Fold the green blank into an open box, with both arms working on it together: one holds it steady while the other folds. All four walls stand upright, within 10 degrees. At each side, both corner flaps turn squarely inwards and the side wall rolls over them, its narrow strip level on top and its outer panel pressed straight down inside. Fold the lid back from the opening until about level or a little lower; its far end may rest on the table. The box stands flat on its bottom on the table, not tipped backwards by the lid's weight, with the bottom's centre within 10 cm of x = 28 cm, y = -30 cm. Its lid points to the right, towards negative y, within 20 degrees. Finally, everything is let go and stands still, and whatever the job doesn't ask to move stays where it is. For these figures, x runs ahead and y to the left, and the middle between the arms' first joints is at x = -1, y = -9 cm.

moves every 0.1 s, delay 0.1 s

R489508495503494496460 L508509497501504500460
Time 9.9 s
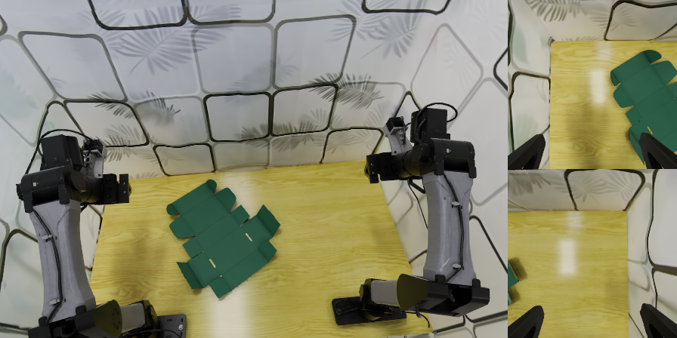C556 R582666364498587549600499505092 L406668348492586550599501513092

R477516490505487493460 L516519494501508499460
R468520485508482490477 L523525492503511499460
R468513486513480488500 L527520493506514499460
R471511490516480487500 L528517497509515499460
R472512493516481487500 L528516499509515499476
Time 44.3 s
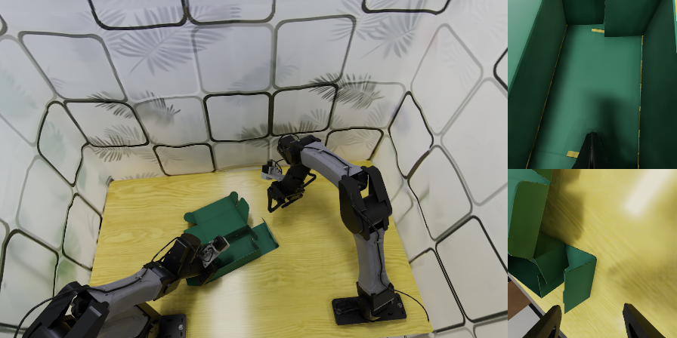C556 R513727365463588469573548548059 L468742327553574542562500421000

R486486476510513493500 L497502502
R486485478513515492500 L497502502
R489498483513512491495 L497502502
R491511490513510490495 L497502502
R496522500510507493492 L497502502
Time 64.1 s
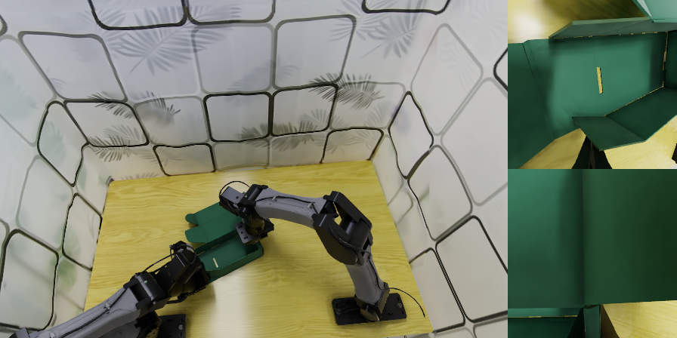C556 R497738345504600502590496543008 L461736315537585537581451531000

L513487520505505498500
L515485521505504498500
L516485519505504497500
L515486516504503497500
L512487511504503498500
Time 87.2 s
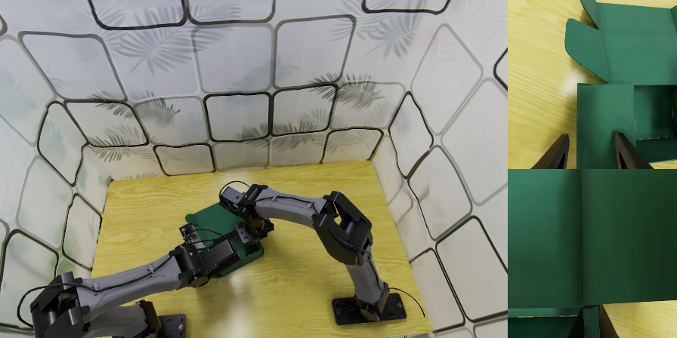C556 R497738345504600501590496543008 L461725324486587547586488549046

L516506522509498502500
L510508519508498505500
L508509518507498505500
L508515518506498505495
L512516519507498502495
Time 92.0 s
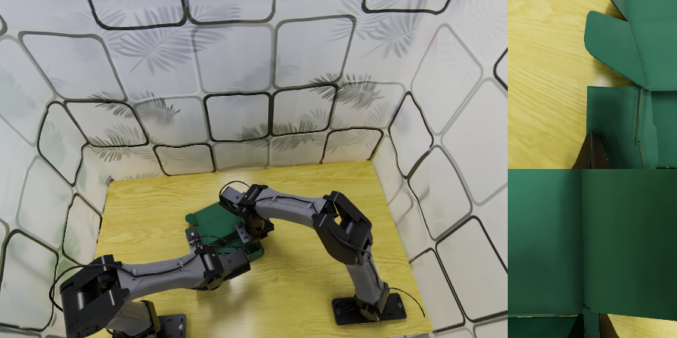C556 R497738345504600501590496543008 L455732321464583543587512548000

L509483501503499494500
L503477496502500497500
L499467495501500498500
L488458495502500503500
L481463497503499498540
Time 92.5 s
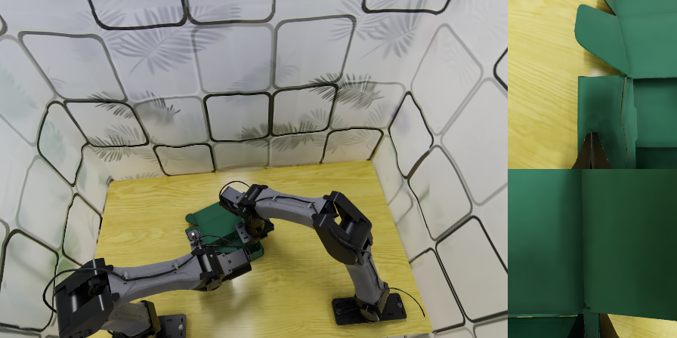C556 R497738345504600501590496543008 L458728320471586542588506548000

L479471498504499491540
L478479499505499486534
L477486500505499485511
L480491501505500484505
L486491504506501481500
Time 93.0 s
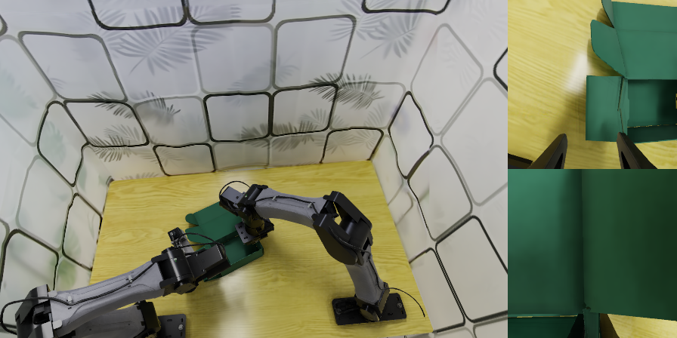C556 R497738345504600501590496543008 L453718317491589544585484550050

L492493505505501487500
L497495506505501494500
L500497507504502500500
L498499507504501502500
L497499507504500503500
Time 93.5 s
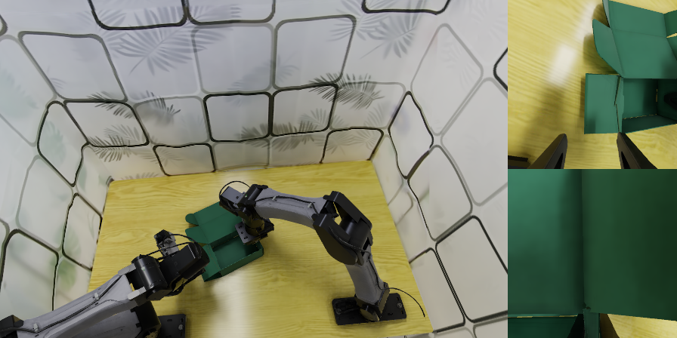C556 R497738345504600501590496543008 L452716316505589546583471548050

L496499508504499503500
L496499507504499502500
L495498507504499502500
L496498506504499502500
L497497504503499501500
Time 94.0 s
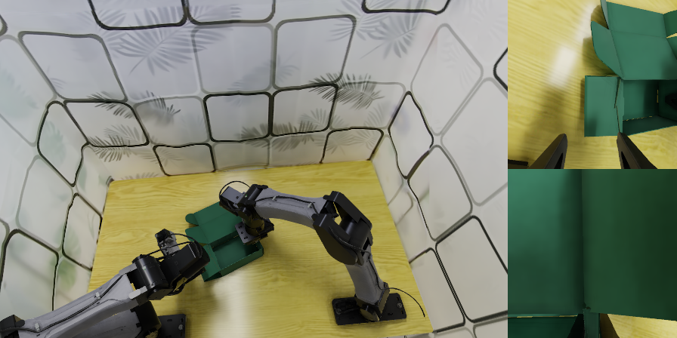C556 R497738345504600501590496543008 L451717317503588548583471547050

L498498502
hold
hold
hold
hold
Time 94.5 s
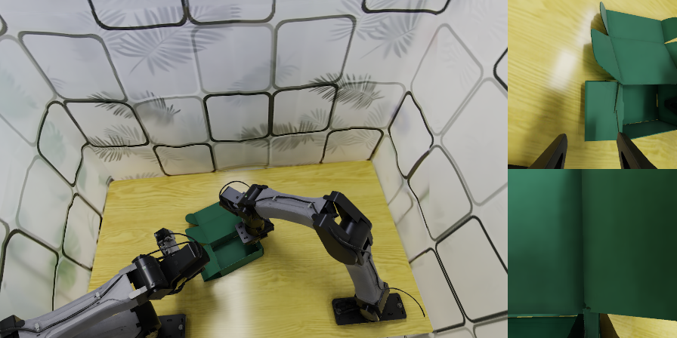C556 R497738345504600501590496543008 L451716318502587549583471547050

L501505501500500496521
L501510503500500492521
L502513504501501488511
L507511504501503484500
L513509504501505483500
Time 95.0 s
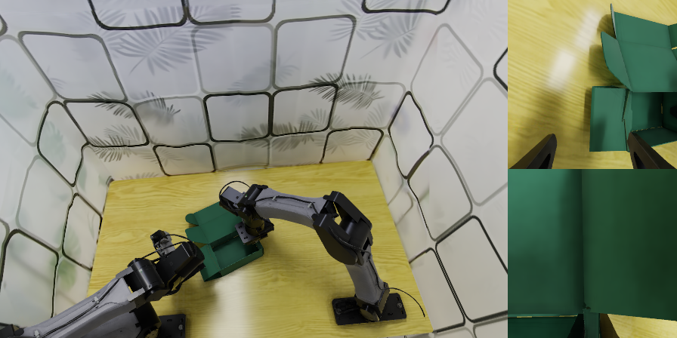C556 R497738345504600501590496543008 L448721319505586551580466550070

L515509505501506482500
L519511504502507485500
L521513504502507487500
L523513503502506490500
L522512504503505490500
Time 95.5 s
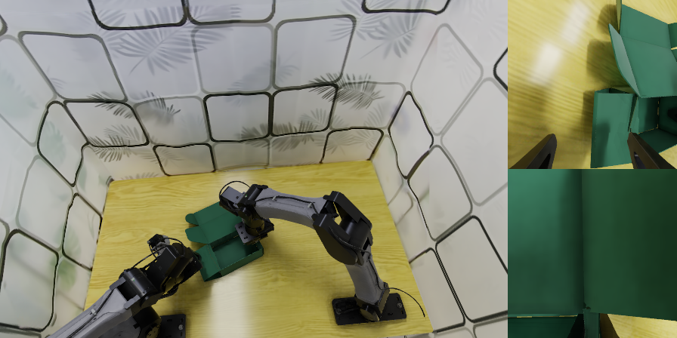C556 R497738345504600501590496543008 L449729321516584552576456548070

L525509507502504491500
L528506508501504492500
L532500510501504493500
L532496510501503492500
L532491510501501493500
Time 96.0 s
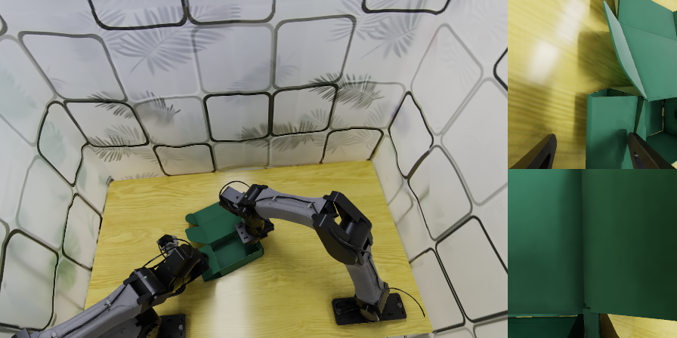C556 R497738345504600501590496543008 L453734323518583552577455545070

L531486512501500494500
L529484511499500497500
L527483510499500498500
L521484508
L519486507499499499495
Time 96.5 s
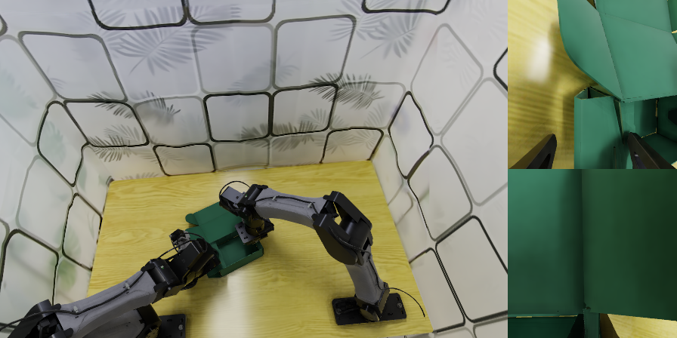C556 R497738345504600501590496543008 L461733326517585550579458545070

L517487507499499501495
L517488507498500501492
L514490504497500503492
L512492503497499504493
L511493502497499504500
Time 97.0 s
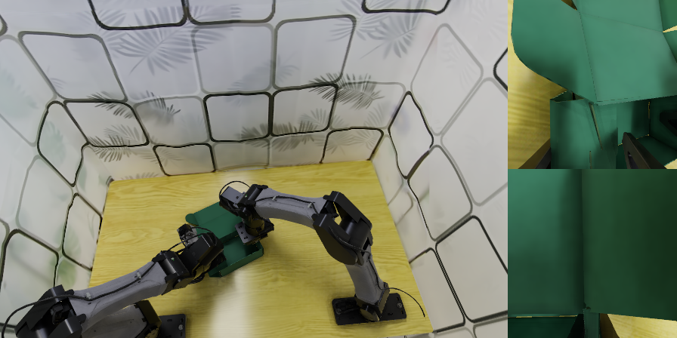C556 R497738345504600501590496543008 L465732329513587548580462546058

L511493502497499503500
L510493502498499502500
L510493501
L508493500
L507493499
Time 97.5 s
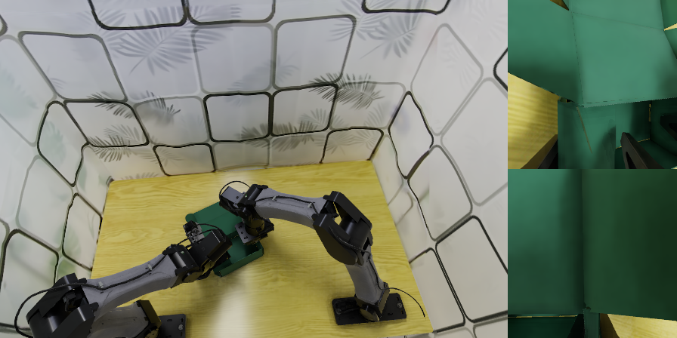C556 R497738345504600501590496543008 L466732330509588547582466547057

L506493499
L506493499
L506493499
L505495499
L503498499
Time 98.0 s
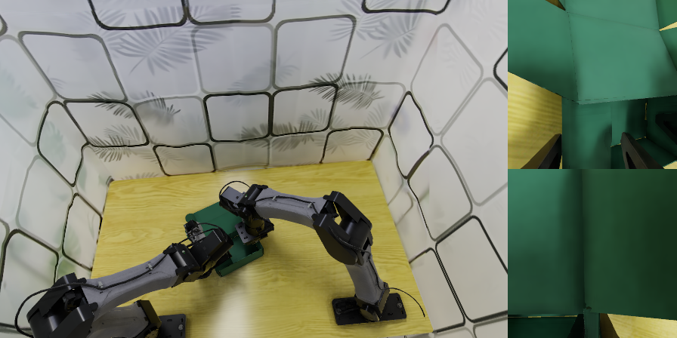C556 R497738345504600501590496543008 L468730330510588547581465547057

hold
hold
hold
hold
L500500499498500502495
L499501499497500505495
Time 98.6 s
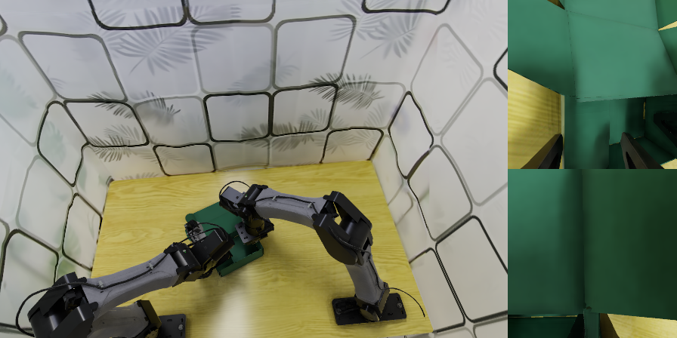C556 R497738345504600501590496543008 L468730330509588546581467548055

L498501499497500507500
L497502499497500508500
L494503498497500510500
L493504499497499511500
L492505498497499511495
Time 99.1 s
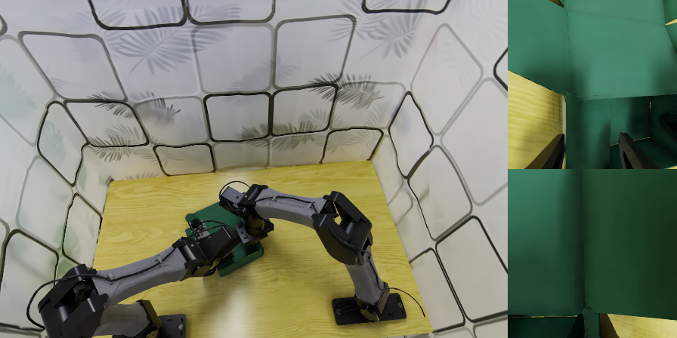C556 R497738345504600501590496543008 L469730330503591542584475549053

L491505498497499512495
L491507498497499512492
L491508498497499513494
L490511498497499512495
L491511498498499510500
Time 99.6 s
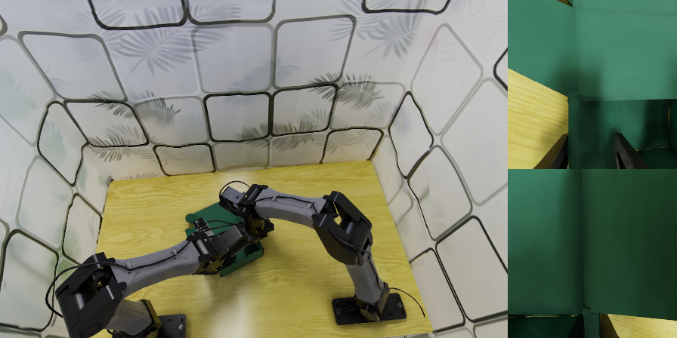C556 R497738345504600501590496543008 L468733329489592537586490550042

L491508499499499507500
L490507498499499506495
L490507498499499505495
L489509497499499506492
L489508497499499505492
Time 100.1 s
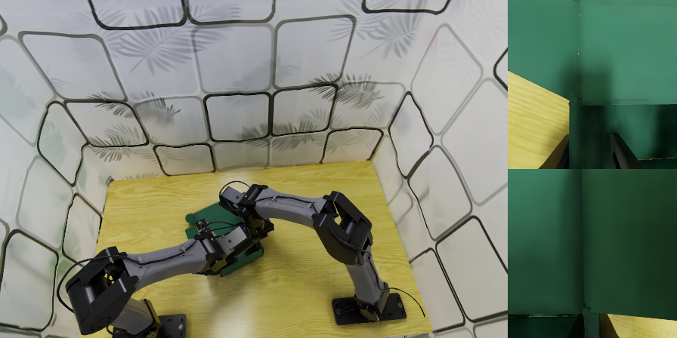C556 R497738345504600501590496543008 L467736329485593535586495550035

L488508497499500505492
L488508496499500504492
L488508497500500504492
L489508497500500503492
L490507498500500502492
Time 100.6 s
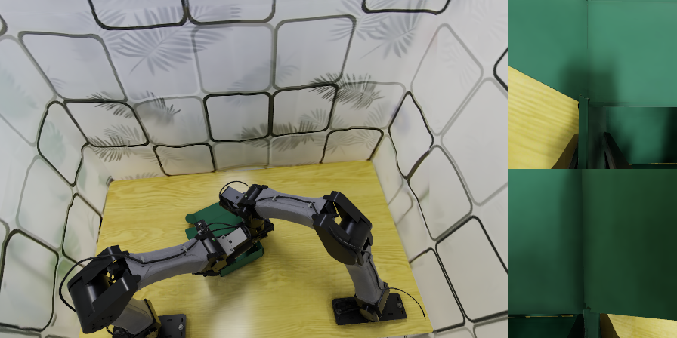C556 R497738345504600501590496543008 L465736328482592534586498550020

L491507498500500502492
L493506498500500502493
L493506499500500501494
L494506499501500501495
L495506499501500501495
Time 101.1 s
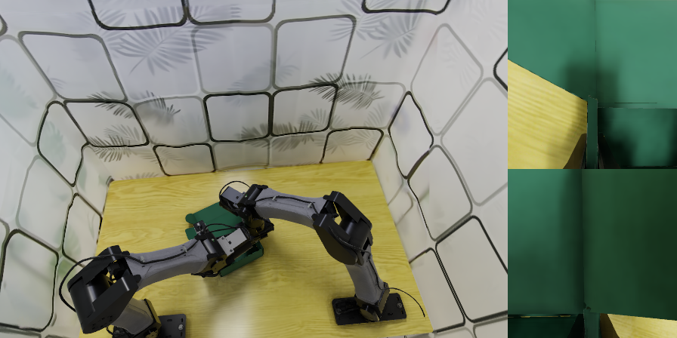C556 R497738345504600501590496543008 L464737327481592533586500550009

L496506500501500501495
L495506500500500501495
L495506500500500501506
L496505500
L496505499
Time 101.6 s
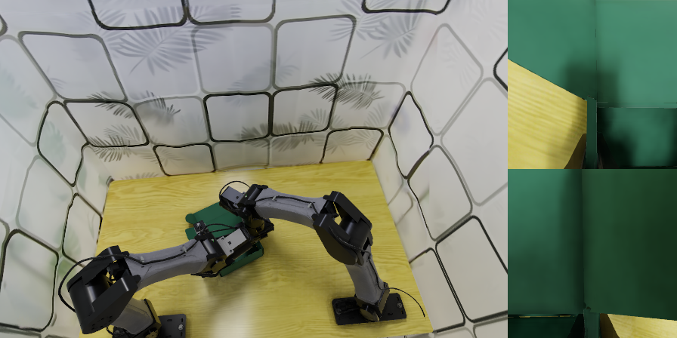C556 R497738345504600501590496543008 L464737327481592533587500550009

L496506499
L498503500500499500522
L500501500500499500522
L500500500499500500513
hold
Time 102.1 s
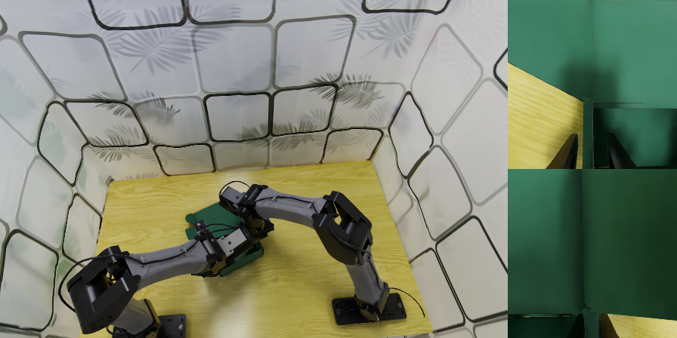C556 R497738345504600501590496543008 L465737328482592534587499550030

L497498503502499502500
L495496507505499503500
L493494511507499505500
L491492514509499505500
L493493512507499504500
L494493512507500504500
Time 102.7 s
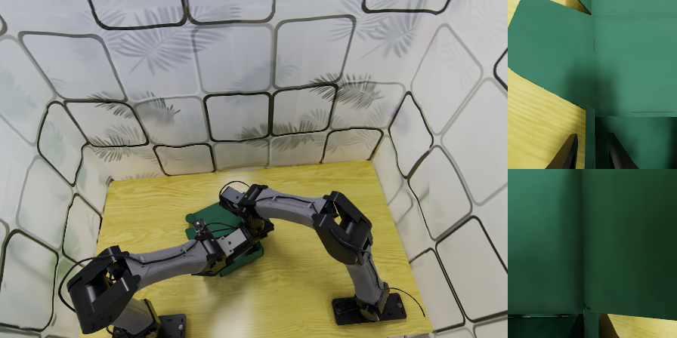C556 R497738345504600501590496543008 L463736330478589539586499550030

L494493511507500503500
L495493511506500503500
L494493511506500503500
L493493511507500503500
L494494510506500503500
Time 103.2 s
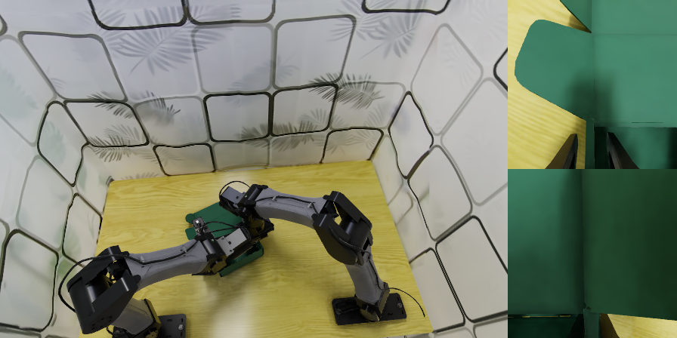C556 R497738345504600501590496543008 L462734332476587543586499551030

L494494510505500503500
L493494509505500503500
L493495508504500503500
L494496507503500502500
L494496505502500502500
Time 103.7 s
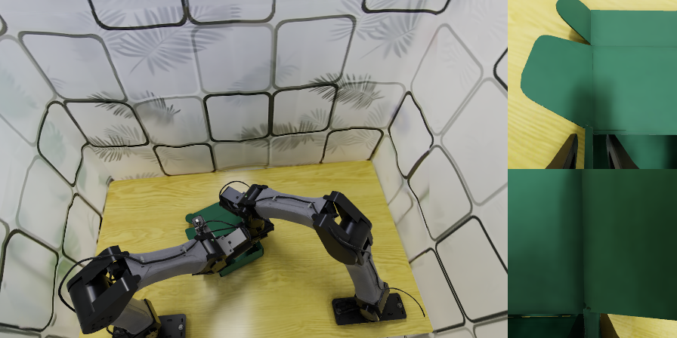C556 R497738345504600501590496543008 L461733334474584547586499551030

L495497504
L495497504
L496497504
L496497503
L498498502
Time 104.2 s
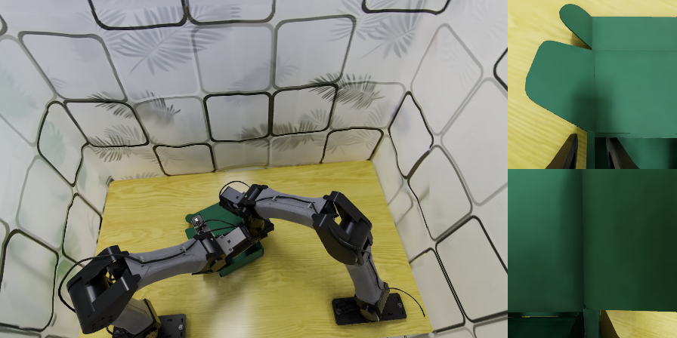C556 R497738345504600501590496543008 L460733335473584547586499551030

L498498502
L499498502
L499498501
hold
hold
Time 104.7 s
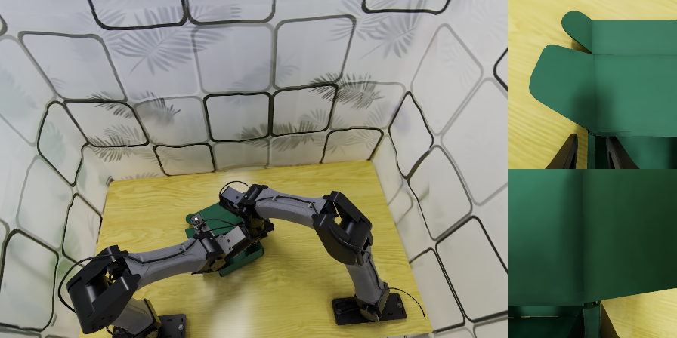C556 R497738345504600501590496543008 L460733335472583548586500551030

hold
hold
hold
R500500500500500500504 L500501499
L501502499499500500500
L503494494
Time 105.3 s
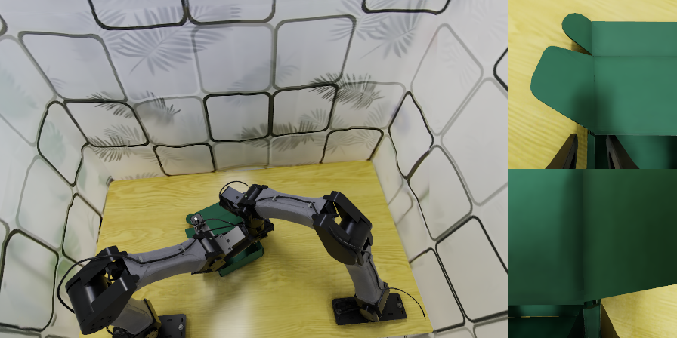C556 R497738345504600501590496543008 L460732335472583548586499551030

L505487490
L506478486
L508472483
L508466480
L506465476498498502500
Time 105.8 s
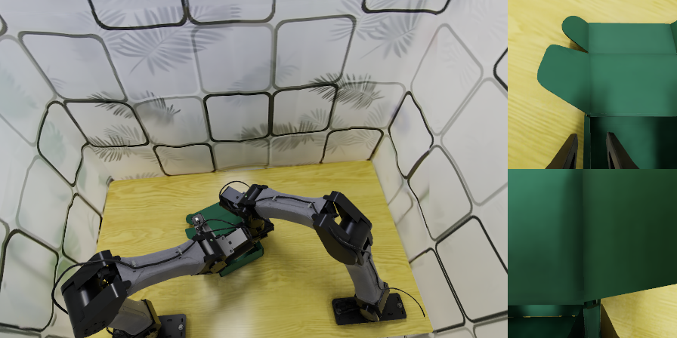C556 R497738345504600501590496543008 L463727333475583550587497550030

L487468480498497503500
L469472485497497504500
R500498500 L454476488497497505500
R500496500 L450479490497498505500
R505495500500504500500 L448484489495500508500
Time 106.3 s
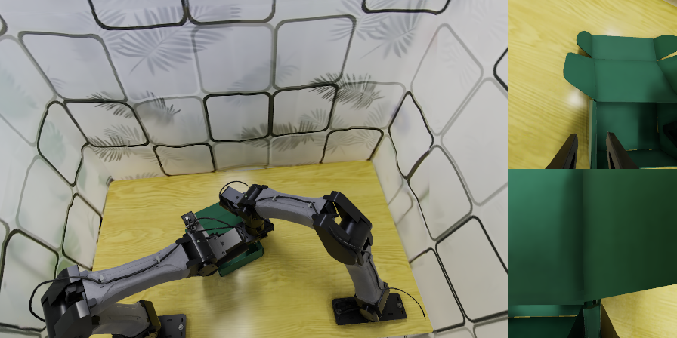C556 R497738345504600501590496543008 L457712329478583552585490552030

R510494499500507500500 L448487488494502509500
R519494498500514500500 L463494489494503509500
R529494497500521500500 L478501489493504508500
R536494496499526500500 L490507490493504508500
R537494496499528500500 L493508492493503506500
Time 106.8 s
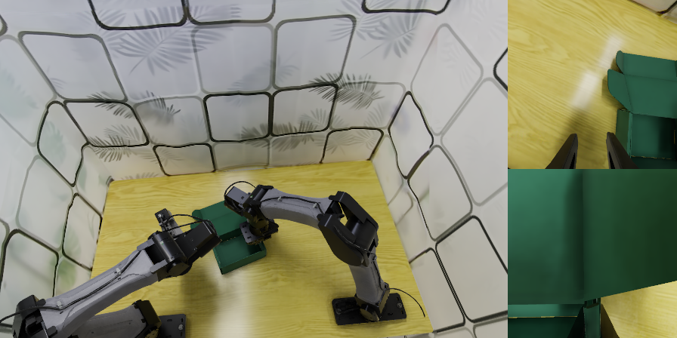C556 R503738344504600500595496530008 L446707328475582552585493552030

R535494497500530500500 L494508492494502505500
R532493498501530500500 L494507493494501505500
R531493498501530500500 L496506493495501504500
R530493498502530501500 L498505495496500503500
R530493498502530501500 L500504497497500501500
